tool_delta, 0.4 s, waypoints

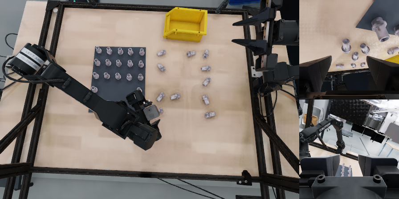R 223 410 292, -100 8 6, 3 -35 94, 35. L 23 716 156, 55 73 40, -42 -17 89, 68. Camera 768, 1 96 28, 100 -1 0

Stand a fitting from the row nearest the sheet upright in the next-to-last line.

R496498504501498500501 L518494527500501500467
